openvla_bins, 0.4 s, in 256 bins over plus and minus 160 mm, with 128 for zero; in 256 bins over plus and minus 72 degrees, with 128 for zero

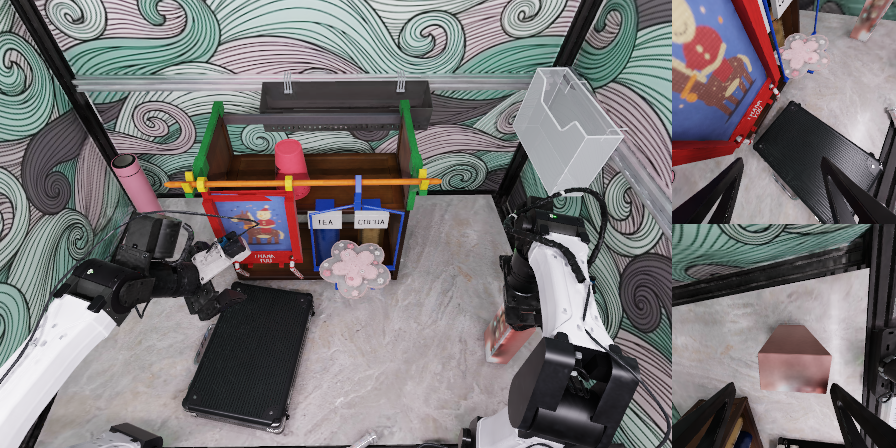R 355 155 767, 19 61 77, -16 79 -59, 98. L -196 104 725, 53 13 84, 49 76 -42, 80. Camera 880, -1 -65 -76

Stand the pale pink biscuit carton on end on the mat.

128 128 128 128 128 128 255 128 128 128 128 128 128 205
